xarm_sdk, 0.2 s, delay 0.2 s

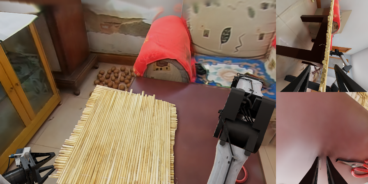R 448 -352 13, -3 0 -100, -94 -34 3, 21. L 211 281 7, 76 -62 -20, 19 -8 98, 61. Camera -97 -87 631, 76 14 -63, 18 -98 0
right.set_servo_cartesian([447.9, -351.8, 13.5, 178.5, 0.5, -70.1])
right.set_gripper_position(189)
left.set_servo_cartesian([211.3, 280.7, 7.5, 101.8, 3.3, 51.3])
left.set_gripper_position(546)

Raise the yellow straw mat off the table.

right.set_servo_cartesian([447.0, -340.2, 34.8, 179.4, 0.6, -69.5])
right.set_gripper_position(199)
left.set_servo_cartesian([220.2, 250.3, 7.0, 102.0, 1.4, 51.6])
left.set_gripper_position(542)
